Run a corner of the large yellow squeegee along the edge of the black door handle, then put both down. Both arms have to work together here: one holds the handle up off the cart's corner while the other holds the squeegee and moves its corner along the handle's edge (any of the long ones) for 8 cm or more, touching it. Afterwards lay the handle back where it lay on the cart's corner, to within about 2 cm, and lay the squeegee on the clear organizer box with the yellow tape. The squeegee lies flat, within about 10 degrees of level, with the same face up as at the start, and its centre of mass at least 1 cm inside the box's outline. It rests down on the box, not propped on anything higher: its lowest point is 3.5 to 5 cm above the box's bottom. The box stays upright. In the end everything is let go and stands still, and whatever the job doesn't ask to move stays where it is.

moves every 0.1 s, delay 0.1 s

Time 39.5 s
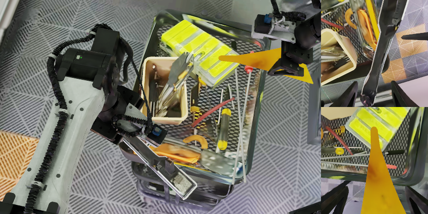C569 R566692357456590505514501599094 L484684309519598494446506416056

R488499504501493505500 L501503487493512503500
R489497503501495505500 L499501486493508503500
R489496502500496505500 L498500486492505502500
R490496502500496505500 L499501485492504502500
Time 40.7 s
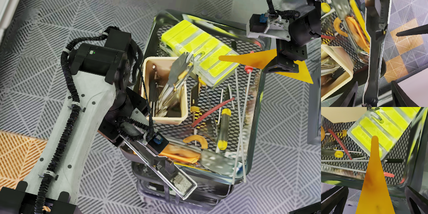C569 R562692358451587504506500600094 L485685306515598486435499424056

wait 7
R500502498 L500502500
R500504499 L500504500
R500508498 L501510500
R499512498 L502514500
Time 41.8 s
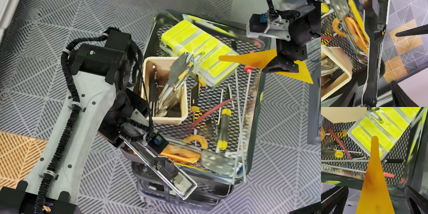C569 R562692358451587504506500600094 L485686305515598485435498424056

R499515498 L503516502
R499519497 L504516505504500499500
R499520498 L505514507504500499500
R499520499 L505513507505500498500
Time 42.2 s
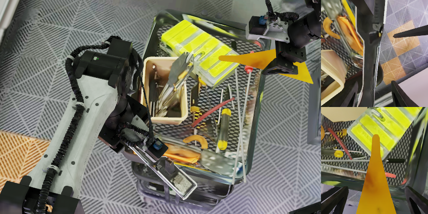C569 R562694358451587503506501600094 L484692304514597482435496424056

R499518500 L505511508505500498500
R499517499 L504511506504500499500
R499515499 L504506507505500499500
R499515499 L504507507504499499500
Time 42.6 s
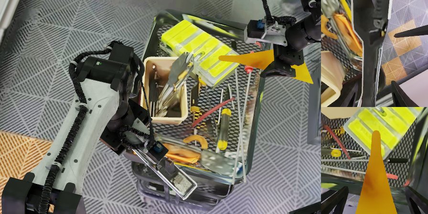C569 R562697358451587502506501600094 L485696304515597483435496424056

R500515499 L503508506504499499500
R500515498 L503507506503499499500
R500514498 L503506505503499499500
R500513498 L503505505503499499500
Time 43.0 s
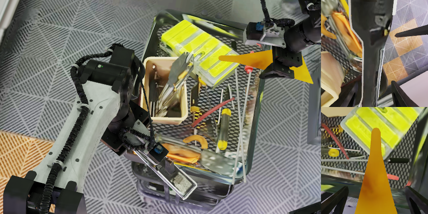C569 R562699358451587502506501600094 L485698304515598484434497425056

R500511499 L503505504
R500510498 L503503504
R500509498 L503501505
R500509498 L503501504
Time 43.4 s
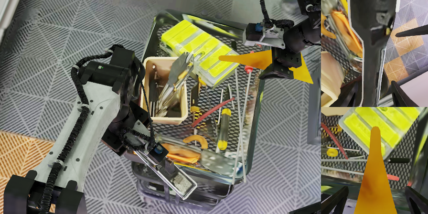C569 R562700358451587503506500600094 L485699304515598484434497425056

R500509497 L503501504
R500507498 L503501504
R500504499 L502501503
R502504499 L502501502
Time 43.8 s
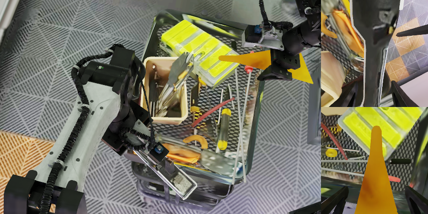C569 R562701358450587503506500600094 L485699305515598485434499425056

R502503499
R503503498
R503502498
R503502498
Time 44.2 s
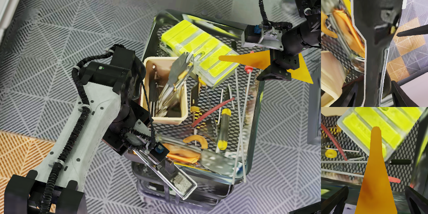C569 R561702358450586503506500600094 L485699305515598485435499424056

R503502498
R503502499
R503502499
R502502499
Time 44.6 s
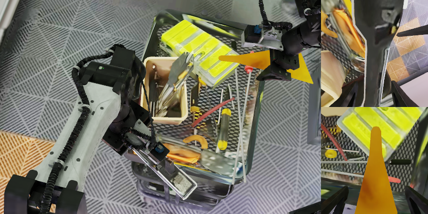C569 R561702358450586503507500600094 L485699305515598485435499424056

R502501499
R502501499
R502501499
R502501499
R502501499
R502501499
R502501499
R502501499
R502501499
R502503499500500499490 L501499501501501499491
R502504499500500499490 L501500501501501499491
R502503501501500498460 L501499501501501499460
R502502502501499498460 L501500501501500499460
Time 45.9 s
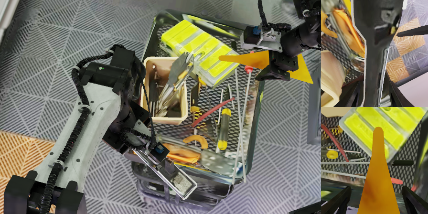C569 R561702357449586502506502600077 L485699305515598486435499424039

R503501504502499498460 L500499500500500500469
R503500504502500498460 L499498499499500500475
R503500504502500498460 L499498499499500500475
R503500504 L499498499499500500475
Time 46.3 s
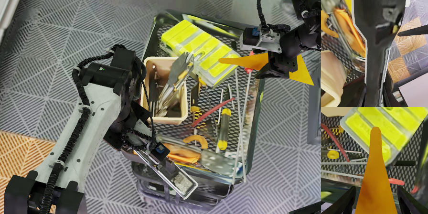C569 R561703357449586501506502600069 L486699306515598487435500424026

R503500504
R503500504
R503500503
R503500503
R503500503
R503501503
R503500503
R503500503
R503501503
R503501503 L499500498
R503501503 L499500498
R503500503 L499500498
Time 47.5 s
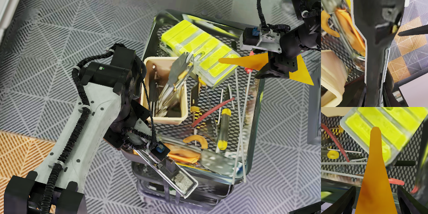C569 R561703357449586501506502600069 L486699306515598487435500424026

R503500503
R503500503 L500502499
R503501503 L500502499
R503500503
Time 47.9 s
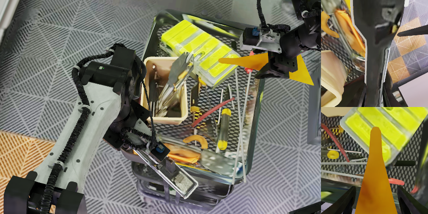C569 R561703357449586501506502600069 L486699306515598486435500424026

R503500503
R503497503 L500499500
R503493503502500499490 L500496500
R503485504504500499490 L500488500500498500490
R503475504505500500490 L501482501500496500490
R502465502507500500490 L501476502500488500490
R501456499508500501490 L501472503499479500490
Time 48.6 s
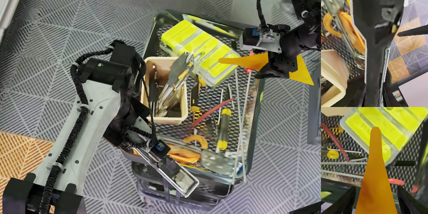C569 R561702357450587502506501600069 L486695306516598487435500424026

R498451490507501503490 L501471504499466500490
R493450483505502505490 L501470505499456500490
R487454473503503507490 L500470507499449500490
R485461465499504508490 L500465510501445499490
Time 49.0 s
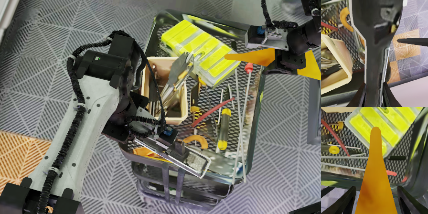C569 R564695356455589510506492600069 L487690308518598489458497409026

R480467459497505508490 L500463513503443499490
R477468460497506509490 L500463514505442499490
R475468459497508509490 L500467515506443499490
R473467461497509509490 L500471516506443500490
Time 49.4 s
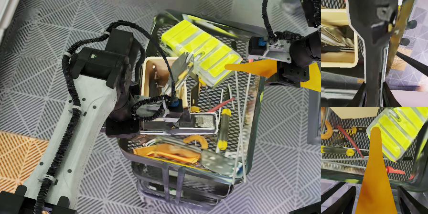C569 R562690345456589511508492599069 L487685310519598494508493401025

R470467462497510509490 L500475519508444500490
R468469462497511509490 L500476523510445501490
R464471461496513509490 L502476524512449501490
R462472462496514509490 L502476524512453501490
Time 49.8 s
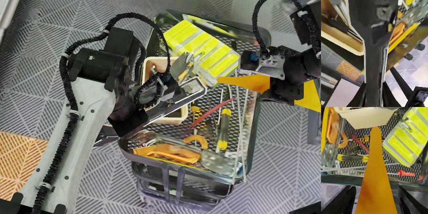C569 R555686333457589512513493599069 L487683311516599499555490417025

R457472465496515510490 L501476523513462501490
R455473468497516510490 L500476523514470501490
R451475473497517510490 L500477522514480500490
R448475478498518511490 L501478520514487500490
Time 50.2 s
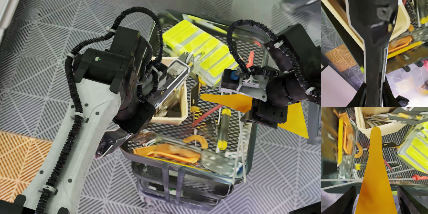C569 R545683320459590513521496598069 L487683312512599503580492440025

R450475484498518512490 L501479519514492500490
R450474489499517512490 L501480519514494500490
R456474496499515513490 L501480518514496500490
R459473500500513513490 L501480518514497500490
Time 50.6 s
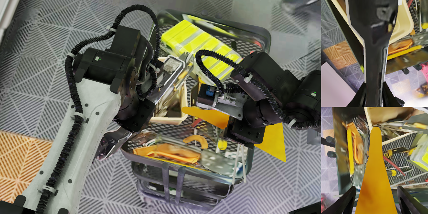C569 R534683312462591515531497595069 L487682312511599503583492445025

R469473503500510513490 L502480517514498500490
R474473503500507513490 L502482514512498499490
R477473503500505514490 L502488511508499499490
R478474502500503513490 L501496507504499499490
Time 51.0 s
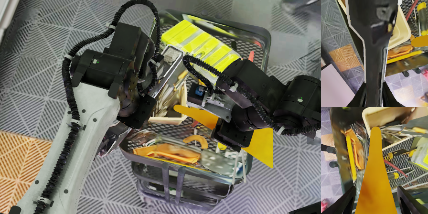C569 R530683312464591519538496592069 L487677315511598513584498447025

R478474501500502513490 L500503504
R478474501500501513490 L500505501
R480477500500500512490 L499505499
R486485499499500509490 L499506498
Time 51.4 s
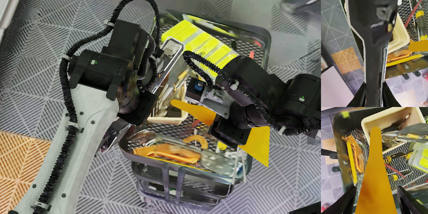C569 R528680313460589521541497591069 L487676317512598517585499447025

R492491496498499506490 L499506498
R496494496499499504490 L499505498
R498495497 L499505498
R500496499 L499505498
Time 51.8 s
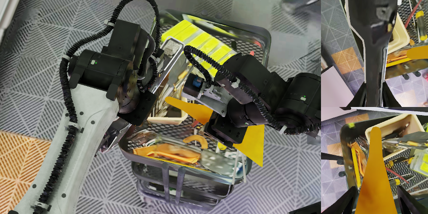C569 R525678313456587520542500591069 L487676317512598517585499447025

R501497499 L499505498
R502497500 L499504499
R502499500 L499503499
R502501500 L499502500
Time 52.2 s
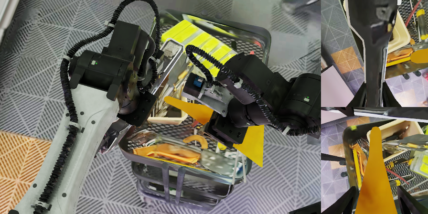C569 R524676312453586520541501591069 L487677317511598517585499447025

R502503500 L500502500
R502503500 L500502500
R502503500 L500502500
R502503500 L500502500
R502502500 L500502500
R502503500 L500502500
R501502500 L500502500
R501502500 L500502500
R502502500 L500502500
R500503502 L500502500
R498503503500499498490 L500502500
R494504506
R490505509500498498490
R486506513500497498490
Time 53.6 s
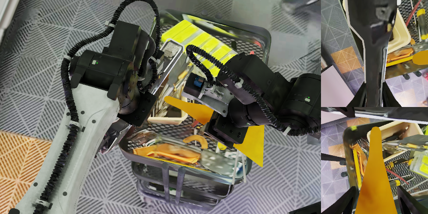C569 R524676312453586520541501591069 L487677317511598516585499447025

R482504515500496498490
R482502516500496499490
R484500516500497500490
R492501517
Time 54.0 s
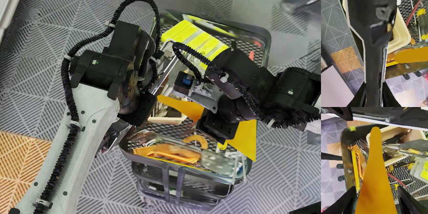C569 R521678315455587519538500593069 L487677317511598516585499447025

R497501518
R501500520
R503498521
R504498522
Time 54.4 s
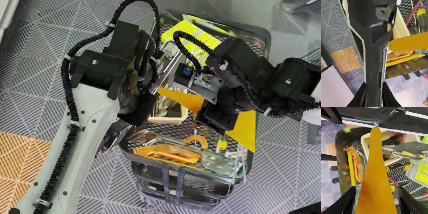C569 R521678320455587519538499592069 L487677317511598516585499447025

R506499521499497500490
R507502520498497500490
R509503519497497499490
R509504519497497499490
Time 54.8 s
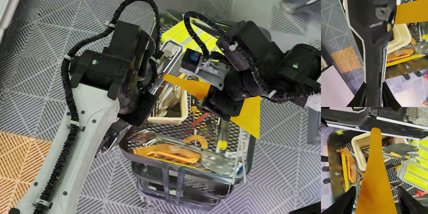C569 R525677327454586521539498592069 L487677317511598516585499447025

R509504518497497499490
R510504518497497499490
R510504518497497498490
R510504518496497498490
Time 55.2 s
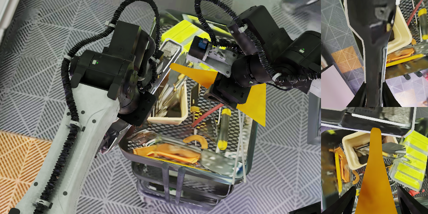C569 R528677333454586521539498592069 L487677317510598516585500447025

R510505517496497498490
R511505517496497499490
R512505516496498499490
R511505516495497499490
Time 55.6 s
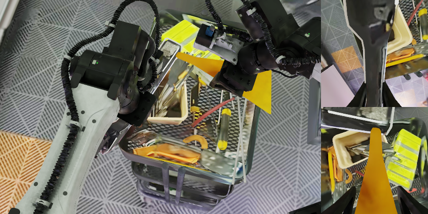C569 R532676340454586522538497592069 L487677317510598516585500448025

R510506514495497498490
R507507509494497498490
R506508505494497498490
R506508503494497499490
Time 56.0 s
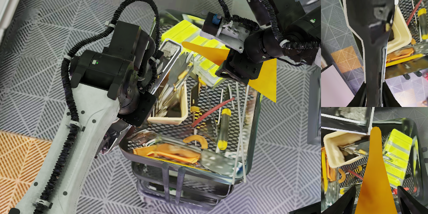C569 R535676346454586523538496592069 L487677317511598516585499447025

R506507504494498499490
R506507505494498499490
R504507503494498499490
R504508502494498499490
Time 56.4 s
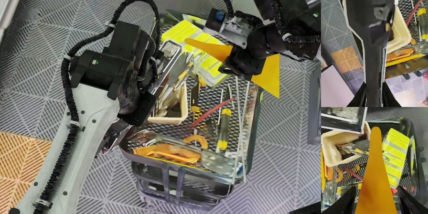C569 R536676348454586523538496593069 L487677317511598516585499447025

R505508502493498499490
R504508502493498499490
R502508500494499499490
R501508497494499499490
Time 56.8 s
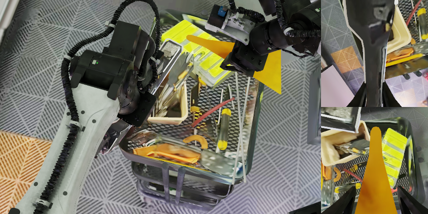C569 R538676350454586522537496593069 L487677317511598516585499447025

R500508496494499499490
R500508496494499499490
R500508496494499499490
R500507497494499499490
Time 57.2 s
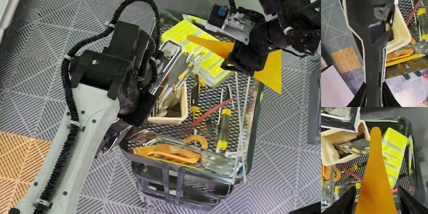C569 R538677350454586521537497593069 L487677317511598516585499447025

R500504497496499499490
R501501498
hold
hold
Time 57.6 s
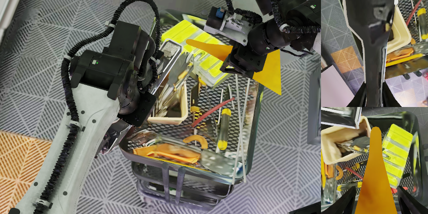C569 R538678349455587517536501593068 L487677317511598516585499447025

hold
hold
hold
R500501504500501501490 L500500499500504500490
R500502507499503501490 L500501498500507500490
